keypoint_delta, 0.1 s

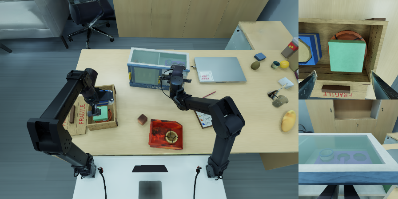R 163 694 619, 11 14 98, 99 1 -12, 8. L -255 738 402, 2 100 3, 22 2 -98, 87. Camera 866, 2 85 52, 100 -2 0

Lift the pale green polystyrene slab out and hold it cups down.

R499502501508502499493502501 L512500501486498487500503499
